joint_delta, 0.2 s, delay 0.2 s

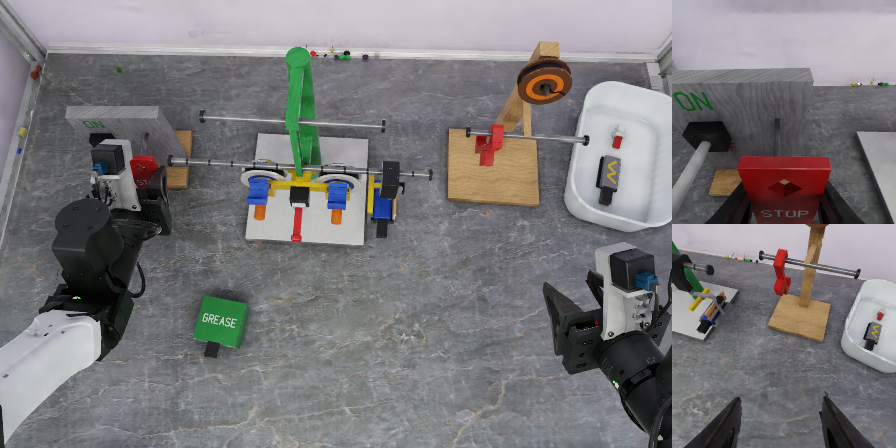R joints 0 45 38 -26 -12 -8, 284 -267 216, 82 22 -53, 26 -97 0, 50. L joints -3 95 38 38 -2 -2, 453 288 127, 94 -1 -35, -1 -100 0, 44. Camera 142 2 817, 33 1 -94, 3 -100 0

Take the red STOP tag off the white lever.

R500500500500500500501 L502507502497488496493
